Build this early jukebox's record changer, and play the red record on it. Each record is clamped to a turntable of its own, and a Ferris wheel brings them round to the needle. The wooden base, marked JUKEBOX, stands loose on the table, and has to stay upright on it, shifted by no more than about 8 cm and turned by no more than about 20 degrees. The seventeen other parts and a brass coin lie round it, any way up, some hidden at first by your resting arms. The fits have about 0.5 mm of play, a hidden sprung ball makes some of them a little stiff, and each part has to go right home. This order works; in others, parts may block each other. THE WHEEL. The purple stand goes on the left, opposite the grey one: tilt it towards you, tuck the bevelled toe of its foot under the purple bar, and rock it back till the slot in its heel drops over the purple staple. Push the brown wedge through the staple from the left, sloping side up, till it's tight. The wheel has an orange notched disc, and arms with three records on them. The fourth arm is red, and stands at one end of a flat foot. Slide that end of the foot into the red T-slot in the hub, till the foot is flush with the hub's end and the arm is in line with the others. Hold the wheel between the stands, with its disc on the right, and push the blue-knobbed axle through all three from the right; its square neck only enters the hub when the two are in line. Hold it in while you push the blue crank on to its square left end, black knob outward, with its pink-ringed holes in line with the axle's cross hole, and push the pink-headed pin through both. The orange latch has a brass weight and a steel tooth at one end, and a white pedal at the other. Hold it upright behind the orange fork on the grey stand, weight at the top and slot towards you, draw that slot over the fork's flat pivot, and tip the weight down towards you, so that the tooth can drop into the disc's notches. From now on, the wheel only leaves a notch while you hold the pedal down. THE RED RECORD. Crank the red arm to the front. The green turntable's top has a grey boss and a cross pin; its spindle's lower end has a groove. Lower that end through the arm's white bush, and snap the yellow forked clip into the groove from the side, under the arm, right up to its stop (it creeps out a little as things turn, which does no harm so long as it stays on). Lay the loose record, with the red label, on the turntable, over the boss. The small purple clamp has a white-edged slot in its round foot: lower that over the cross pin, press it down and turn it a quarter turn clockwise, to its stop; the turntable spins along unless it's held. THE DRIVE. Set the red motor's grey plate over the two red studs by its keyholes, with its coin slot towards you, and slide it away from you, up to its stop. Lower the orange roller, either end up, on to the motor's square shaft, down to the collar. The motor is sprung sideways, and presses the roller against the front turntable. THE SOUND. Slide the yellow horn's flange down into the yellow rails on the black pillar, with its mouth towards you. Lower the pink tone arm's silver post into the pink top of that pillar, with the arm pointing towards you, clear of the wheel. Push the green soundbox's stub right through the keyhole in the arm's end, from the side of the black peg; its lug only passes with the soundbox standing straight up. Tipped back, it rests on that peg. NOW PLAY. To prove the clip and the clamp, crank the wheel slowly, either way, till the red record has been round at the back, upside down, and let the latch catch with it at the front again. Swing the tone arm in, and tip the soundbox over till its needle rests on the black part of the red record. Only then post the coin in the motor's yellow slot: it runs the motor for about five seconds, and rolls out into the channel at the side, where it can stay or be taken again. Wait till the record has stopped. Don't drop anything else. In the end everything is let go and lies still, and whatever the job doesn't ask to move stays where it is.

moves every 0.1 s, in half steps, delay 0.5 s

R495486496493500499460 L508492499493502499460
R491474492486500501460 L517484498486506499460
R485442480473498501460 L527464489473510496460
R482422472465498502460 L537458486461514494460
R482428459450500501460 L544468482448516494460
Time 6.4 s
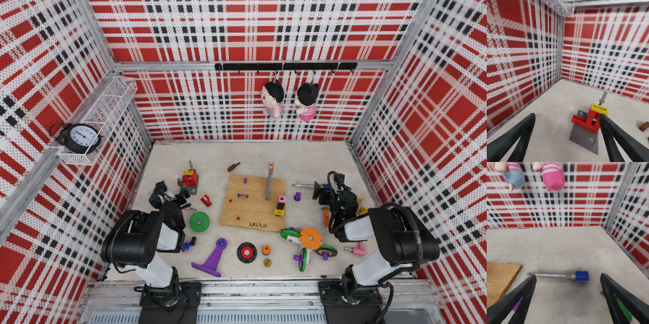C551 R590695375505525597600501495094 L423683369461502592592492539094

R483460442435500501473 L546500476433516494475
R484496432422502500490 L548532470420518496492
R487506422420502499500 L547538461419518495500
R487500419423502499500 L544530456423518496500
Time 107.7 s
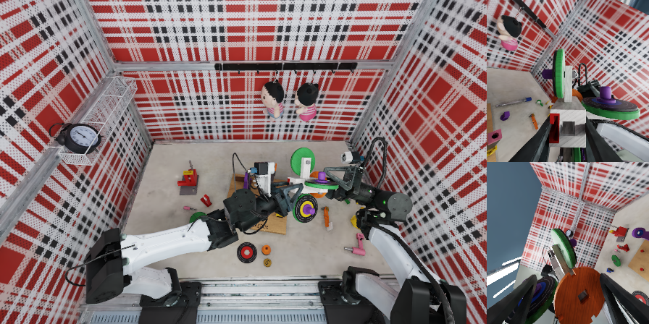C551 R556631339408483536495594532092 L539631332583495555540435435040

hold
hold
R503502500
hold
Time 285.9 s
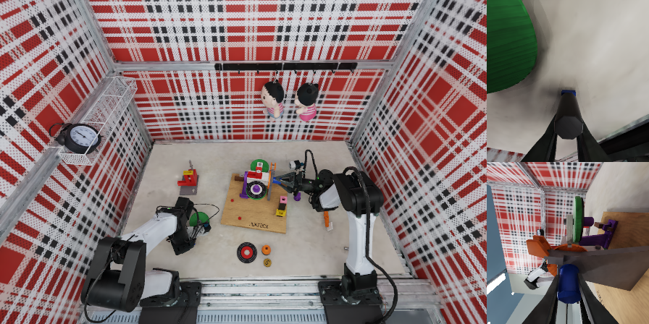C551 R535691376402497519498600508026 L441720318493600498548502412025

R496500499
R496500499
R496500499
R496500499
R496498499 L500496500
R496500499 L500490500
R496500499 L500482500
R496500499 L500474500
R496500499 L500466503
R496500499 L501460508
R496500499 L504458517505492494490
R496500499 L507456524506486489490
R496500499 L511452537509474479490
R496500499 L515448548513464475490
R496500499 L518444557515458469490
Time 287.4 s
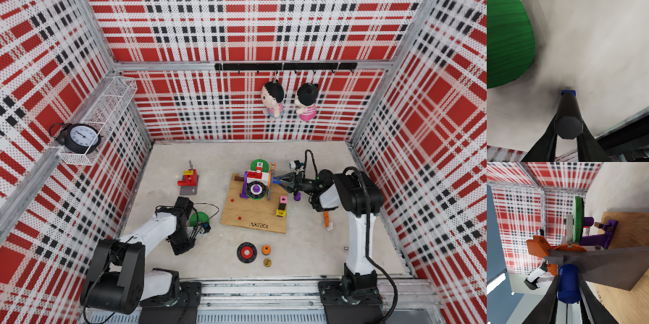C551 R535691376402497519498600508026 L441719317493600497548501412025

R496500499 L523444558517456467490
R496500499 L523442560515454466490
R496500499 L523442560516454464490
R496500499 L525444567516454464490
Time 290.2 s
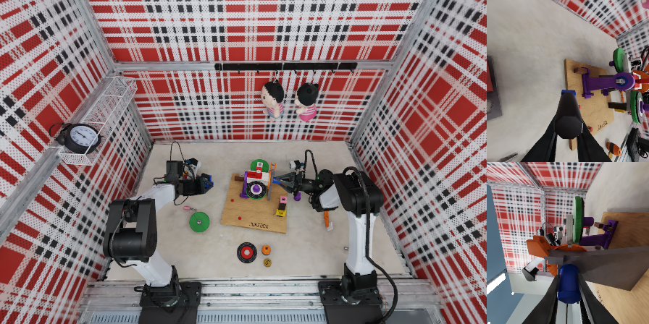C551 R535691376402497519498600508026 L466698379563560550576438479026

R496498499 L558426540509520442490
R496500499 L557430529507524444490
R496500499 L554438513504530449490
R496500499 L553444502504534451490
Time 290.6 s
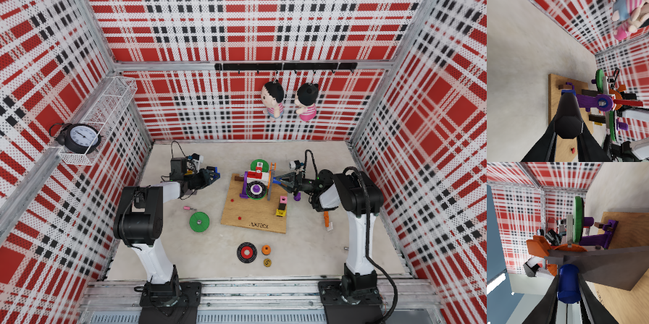C551 R535691376402497519498600508026 L473696388574544551559421482026

R496500499 L550454487500540459490
R496498499 L545460477501540464490
R496500499 L532462477503534474490
R496500499 L523466478507528482490
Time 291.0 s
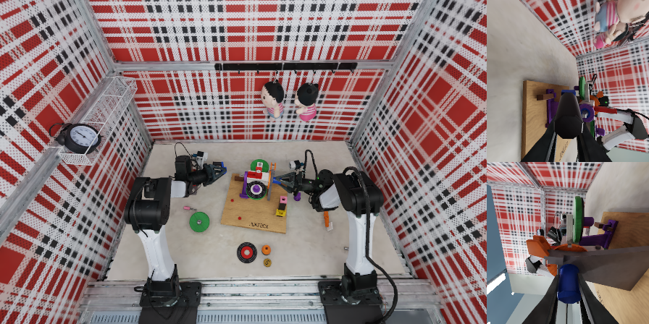C551 R535691376402497519498600508026 L481693393588521543531406484026

R496500499 L518470481509524486490
R496500499 L516478484510520490490
R496500499 L514486486508516494490
R496500499 L514488486507514495490
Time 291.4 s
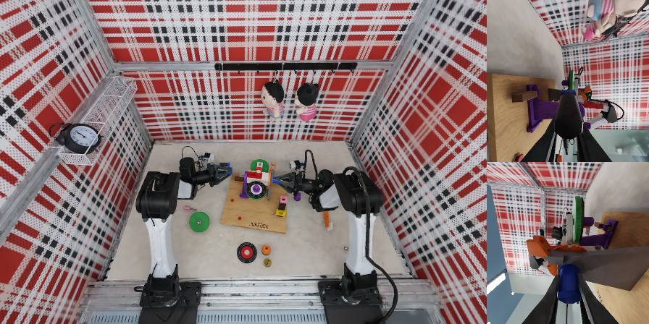C551 R535691376402497519498600508026 L487693391595508529512401489026

R496500499 L513488487507514495490
R496500499 L512492489507514495490
R496500499 L511492493508510496490
R496500499 L508488499511506496490
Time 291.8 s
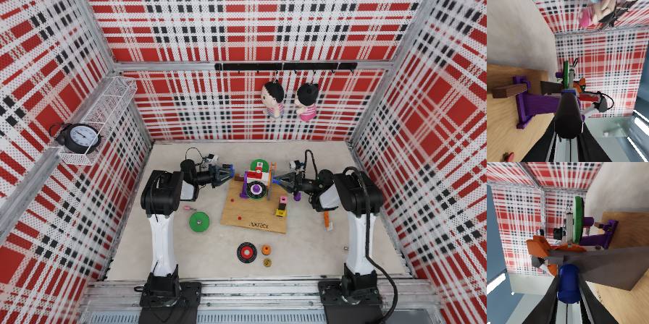C551 R535691376402497519498600508026 L489692387598502519503400491026

R496500499 L506482502513504497490
R496500499 L506484505513502497490
R496500499 L505486507513502497490
R496498499 L505486507511500499490
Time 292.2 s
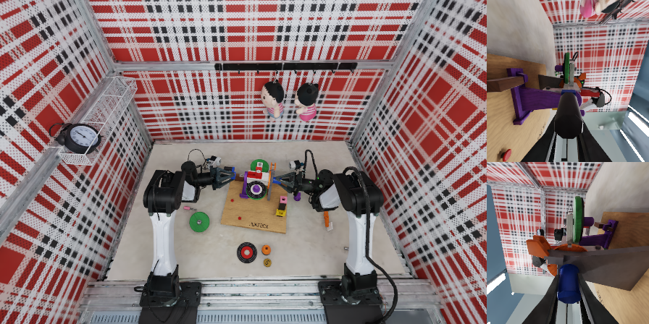C551 R535691376402497519498600508026 L490694384599500512501400495026

R496500499 L505488507510500498490
R496500499 L503492503506500499490
R496500499 L502494504
R496500499
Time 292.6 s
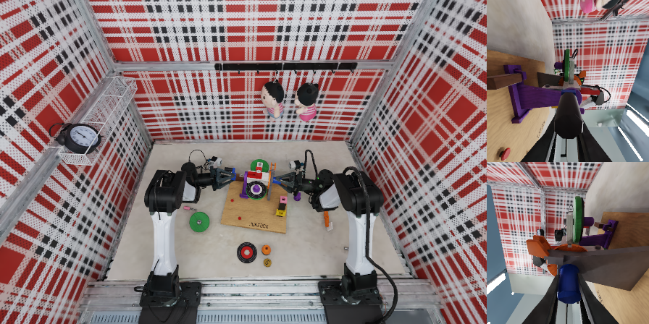C551 R535691376402497519498600508026 L491693384600499510500400494026

R496500499
R496498499
R496498499 L503500500
R496498499 L507500498
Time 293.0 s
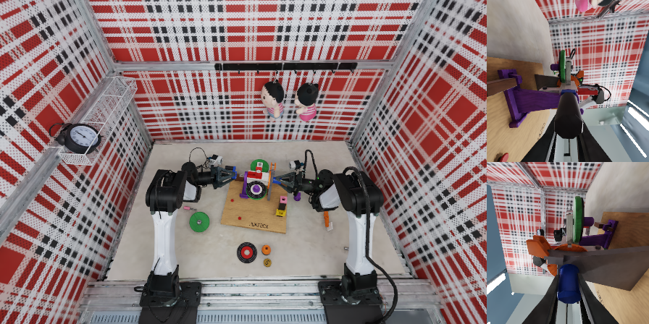C551 R535691376402497519498600508026 L491691385600498509499401490026

R496500499 L510500498502500501490
R496500499 L513500497
R496500499 L513498497502502501490
R496500499 L511496499
R496500499 L506494499
R496500499 L502494501
R496500499 L500494503
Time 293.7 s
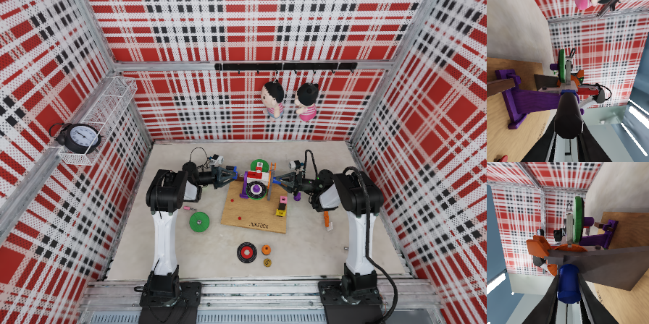C551 R535691376402497519498600508026 L493692384600498508499401489026

R496500499 L500492503
R496500499 L500492503
R496500499 L500492503
R496500499 L499492502
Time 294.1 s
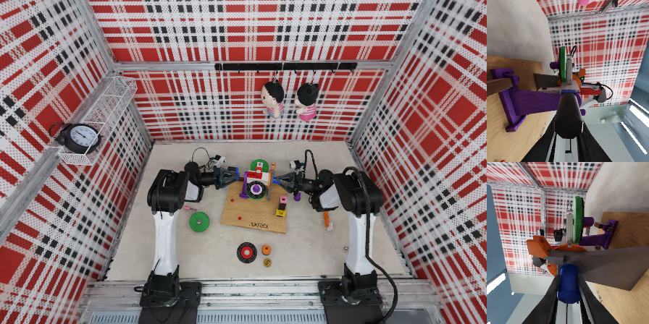C551 R535691376402497519498600508026 L494692383600499507499401489026

R496500499 L499492502
R496500499 L500490500
R496500499 L500490500
R496500499 L500488500
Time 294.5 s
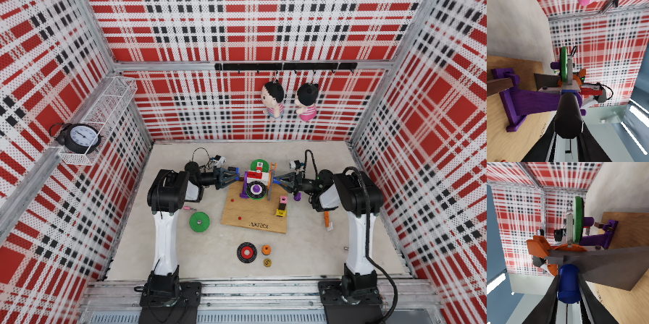C551 R535691376402497519498600508026 L494693384600499507500401489026

R496500499 L500486500
R496500499 L498492499
R496500499 L498496499
R496500499
R496500499
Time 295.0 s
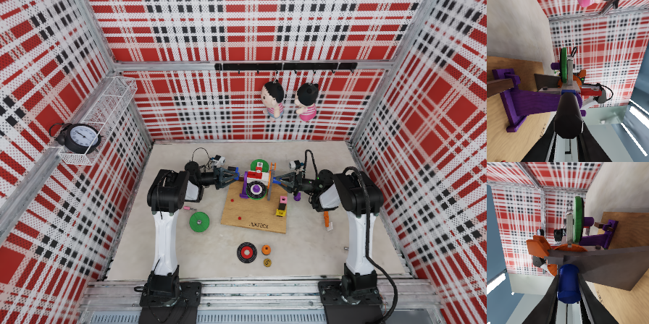C551 R535691376402497519498600508026 L494692384600499508500401489026

R496500499
R496500499
R496500499
R496500499
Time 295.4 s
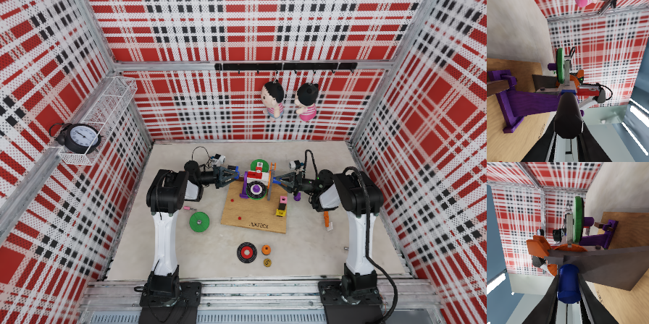C551 R535691376402497519498600508026 L494691384600499508500401488026

R496498499
R496500499
R496500499 L500504497
R496500499 L500506497
R496500499 L500506497
R496500499 L500506497
R496500499 L500506497
R496500499 L500506497
R496500499 L500506497
R496500499 L500506497
R496500499 L500506497
R496500499 L500504500
R496500499 L500504500
R496500499
R496500499 L503504500
R496500499 L506504499
R496500499 L508504499
R496500499 L510504498
R496500499 L511504499
R496500499 L511504499
R496500499 L508504499
R496500499 L508504499
R496500499 L507504501
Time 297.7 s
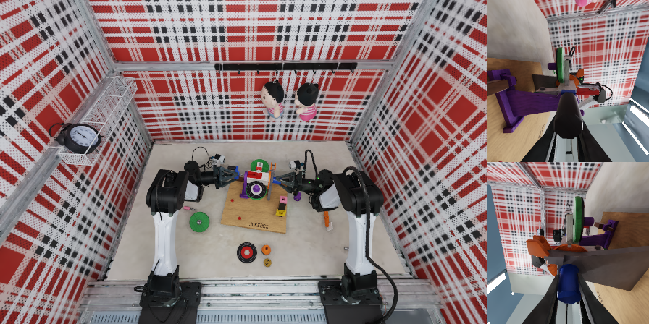C551 R535691376402497519498600508026 L494691384600499507500401488026

R496500499 L507504501
R496500499 L508504499
R496500499 L506504499
R496500499 L506504499
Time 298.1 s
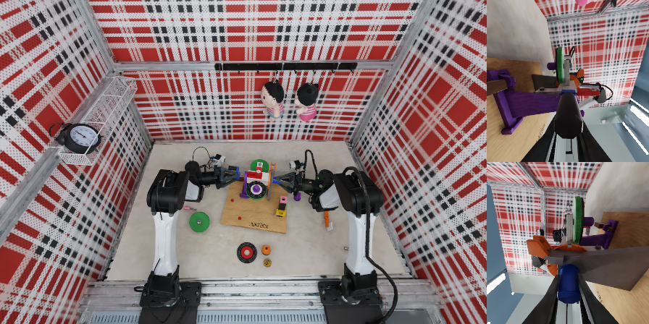C551 R535691376402497519498600508026 L495691383600499507500401488026

R496500499 L506502499
R496500499 L504502498
R496500499
R496500499
R496500499
R496500499
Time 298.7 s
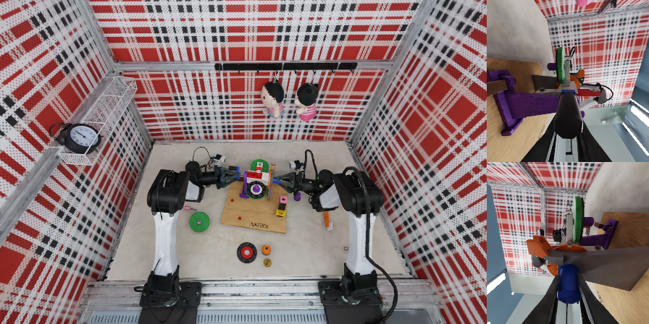C551 R535691376402497519498600508026 L495691384600499508500401488026

R496500499
R491498495501496498500 L500500500
R484498492 L503500500
R485498493 L508500499
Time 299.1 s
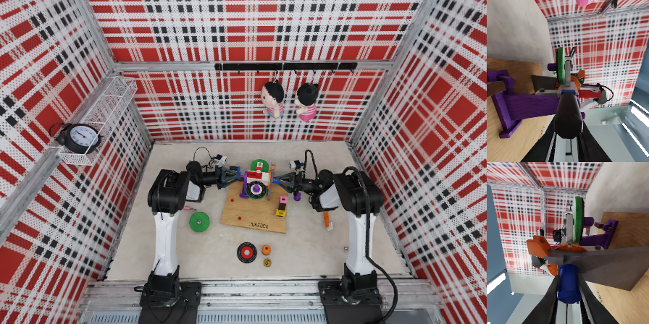C551 R535691376402497519498600508026 L496691384600499508500401488026

R485498493 L514500499
R485498493 L519502495
R486498491 L521502494500502500490
R486498491 L520500491499504502490
R486498491 L524502486497508500490
R486498491 L524502486497508500490
R488498493 L528500484497508500490
R486498491 L532500480497510500490
R486498491 L532502480497510500490
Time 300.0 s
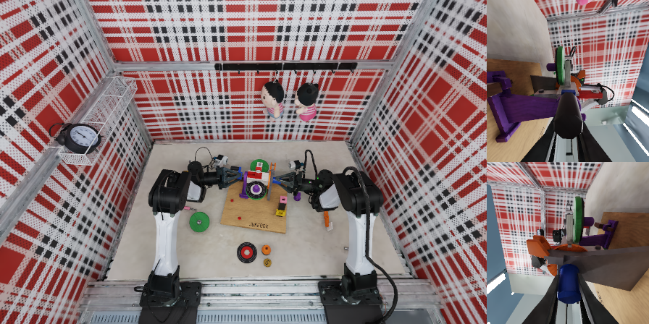C551 R535691376402497519498600508026 L497691383600499508500401487026

R486498491 L531502481497510500490
R486498491 L531500481497510500490
R486498491 L531500481497510500490
R486498491 L531502481497510500490
R488498493 L531502481497510500490
R488498493 L531500481497510500490
R486498491 L531502481497510500490
R489498494 L524500486497506500490
R491498495 L517500488
R493498496 L514500493499504502490
R494498498 L511500493
R494498498 L507500495499502502490
R496498499500498500500 L501500498
R497498500 L497498503499498502490
L497498503
L499500502
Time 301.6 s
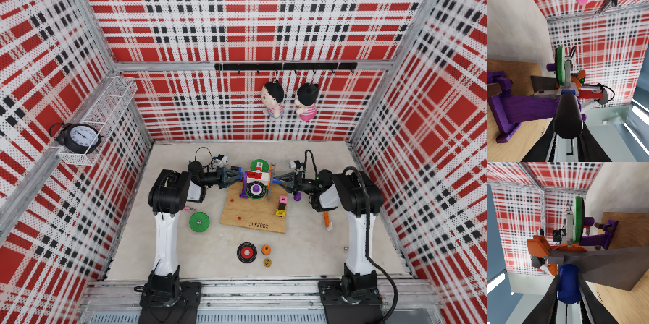C551 R535691376402497519498600508026 L497691383600499508500401487026

hold
hold
hold
R493498496 L503500497497502500490
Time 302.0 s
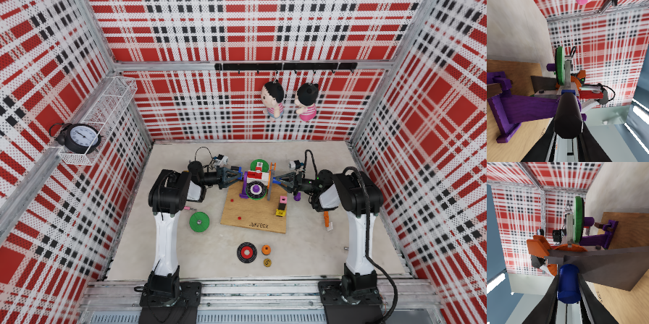C551 R535691376402497519498600508026 L497691383600499508500401486026

R488498493500496500500 L509500492497506500490
R485498493 L516500490497510500490
R482498490500494500500 L523500485497514500490
R482498490500494500500 L529502480496518502490
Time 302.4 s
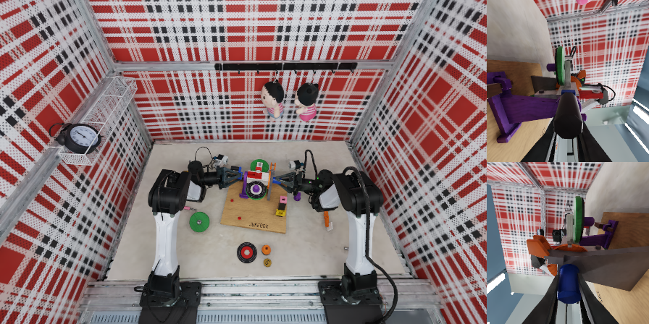C551 R535691376402497519498600508026 L497691383600499508500401486026

R484498492 L535502477496522502490
R484498492 L536500475498516506490
R484498492 L537500474499510507490
R484498492 L537500474499504504490
R484498492 L537502474498500499490
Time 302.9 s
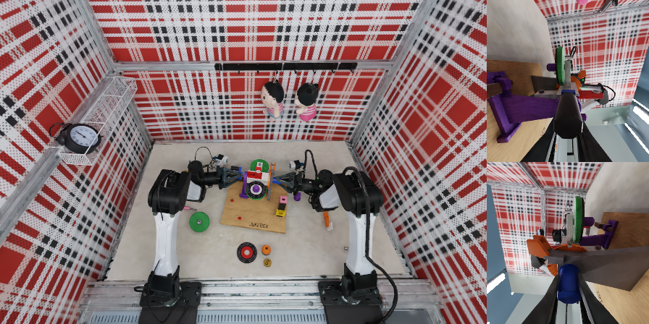C551 R535691376402497519498600508026 L497691383600499508500401487026

R484498492 L534504474496502492490
R484498492 L535506477493506489490
R484498492500494500500 L533510478492514488490
R484498492501494498500 L521512484489518488490
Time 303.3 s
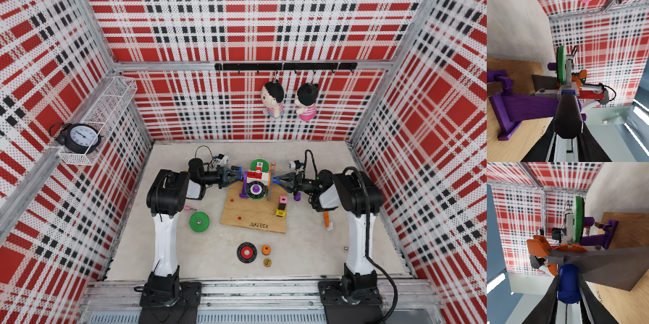C551 R535691376402497519498600508026 L498691383600502507503401488026

R484498492501494498500 L517506483495518496490
R484498492501494498500 L517500480502516504490
R484498492500494500500 L518500478502514507490
R484498492500494500500 L517502480501514506490
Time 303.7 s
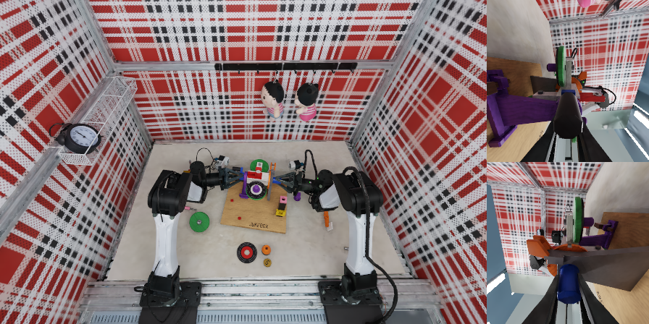C551 R535691376402497519498600508026 L499691383599500511501401489026

R484498492500494500500 L518502478499512504490
R484498492501494498500 L518502478500512503490
R484498492501494498500 L518502478499512502490
R484498492501494498500 L516502477499512502490
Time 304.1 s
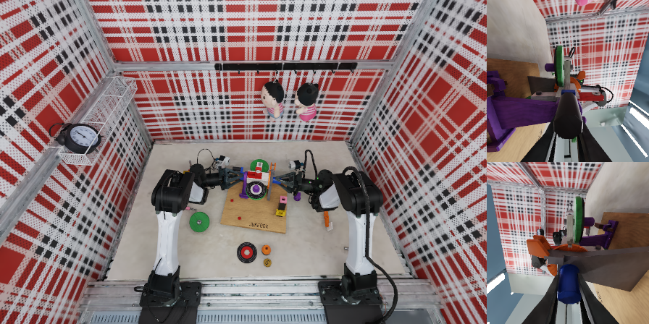C551 R535691376402497519498600508026 L500691383600497509498401488026

R484498492501494498500 L518502478499512502490
R484498492 L516502477499512502490
R484498492501494498500 L518502478497512500490
R484498492501494498500 L518502478497512500490
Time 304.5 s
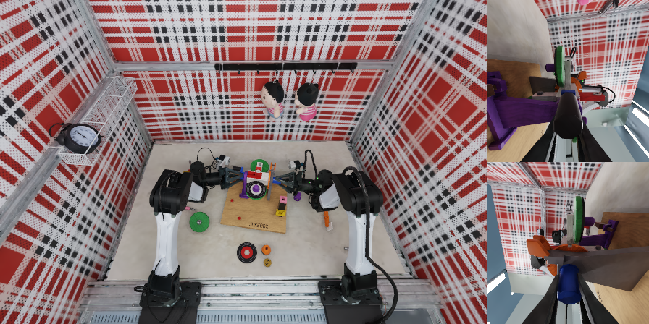C551 R535691376402497519498600508026 L500691383600499509500401488026

R484498492501494498500 L514500483499510502490
R484498492501494498500 L510500488499508502490
R484498492501494498500 L506500492499504502490
R484498492501494498500 L503500497500502500490
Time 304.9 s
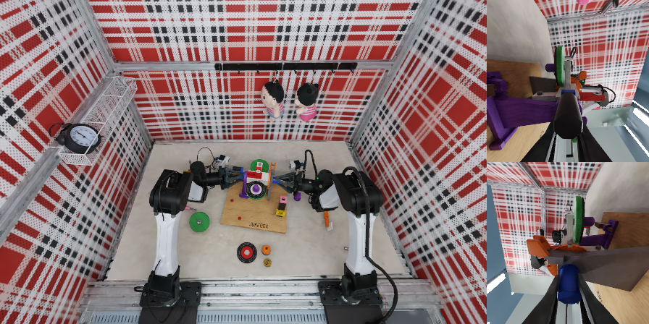C551 R535691376402497519498600508026 L500691383600499509500401487026

R484498492 L500500500500500500490
R484498492501494498500 L501500498500500500514
R484498492501494498500 L501500498500500500512
R484498492501494498500 L501500498500500500511
R484498492
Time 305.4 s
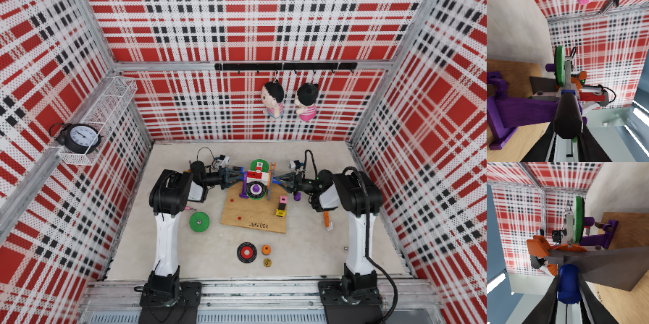C551 R535691376402497519498600508026 L500691383600499509501401487026

R486498491 L502496501
R486498491 L502496501
R486498491 L500496500
R486498491 L500496500
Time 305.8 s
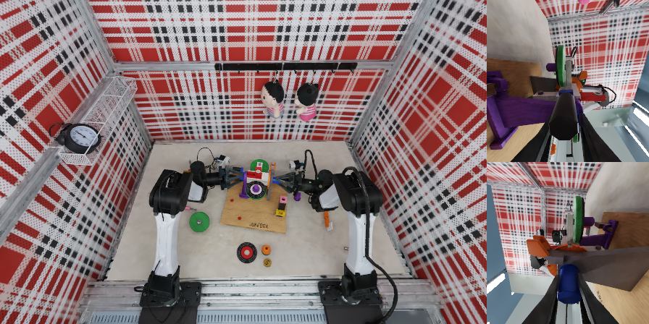C551 R535691376402497519498600508026 L500692383600500509501401488037

R486498491 L500496500
R486498491 L500496500
R486498491 L500496500
R486498491 L500496500
R486498491 L500496500
R486498491 L500496500
R491498495501496498500 L483496499
R494498498500498500500 L468496497
R496498499 L445484488502500501500
R499498502 L427470479503500503500
L430444468506500505500
L448430460508502506500
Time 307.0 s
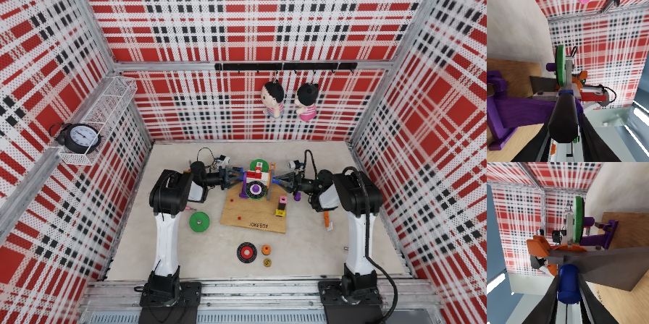C551 R535691376402497519498600508026 L500692383600500509501401488037

L466432454505504507500
L473440451502504507486
L474452450496502507486
L470458452494500508492
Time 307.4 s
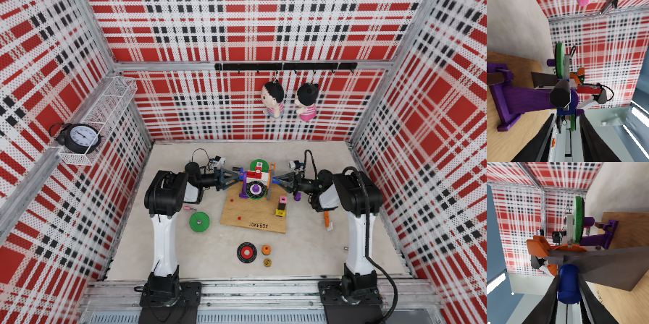C551 R535691376402497519498600507026 L491688380599500511501401488037

L468462463497496510500
L466468475499492514500
L465496510506484521500
L464516543512478526500
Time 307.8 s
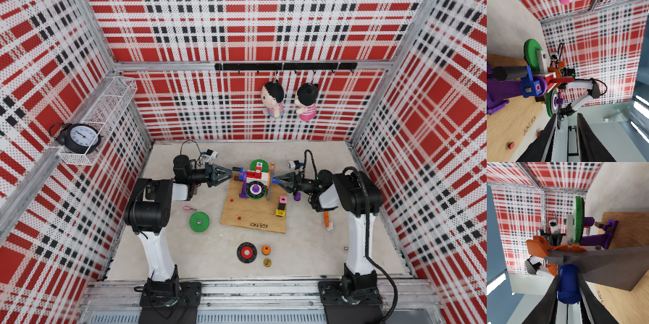C551 R535691376402497519498600507026 L488674374599502510504402480027

L463542560516474534500
L461554566517474540500
L457564565517478545500
L452570561516482547500
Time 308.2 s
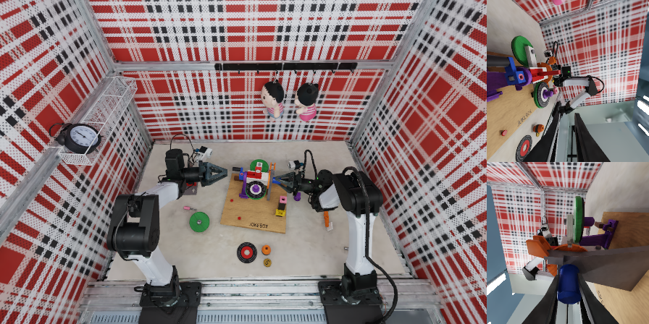C551 R535691376402497519498600507026 L484663369599508514511404475023

L447572552515488551500
L444572542514492553500
L443570531512498554500
L442572520509504554500
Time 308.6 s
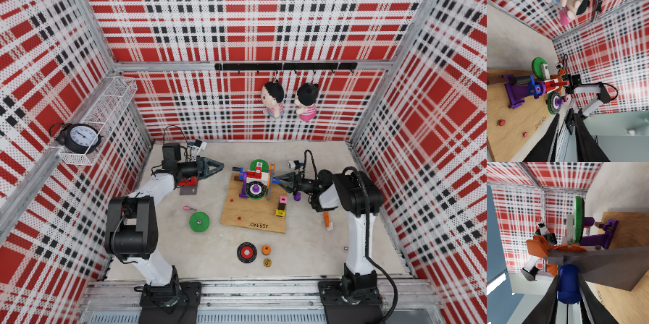C551 R535691376402497519498600507026 L480665377595519526527410467023

L440570510507510555500
L439570502504512555500
L440566492501518555500
L440562484498522553500
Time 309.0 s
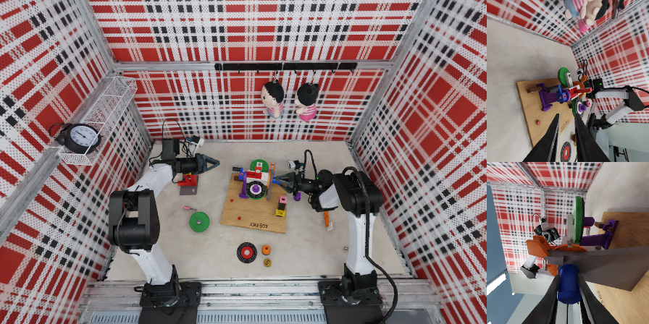C551 R535691376402497519498600507026 L473672386584539536552425459023

L438558478496526551500
L437558469492530550500
L437554461489532548500
L440550456486536545500
